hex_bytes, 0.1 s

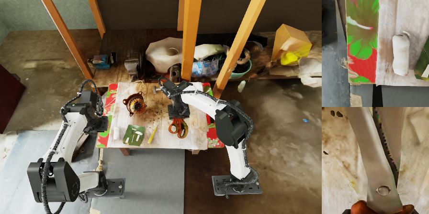R 73 842 435, 0 100 0, 99 0 10, 52. L -294 783 353, -1 99 17, 100 0 2, 20. Camera 916, -1 86 51, 100 2 0

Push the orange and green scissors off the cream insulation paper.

7F78028627F67FC801908800800800800800800C9C
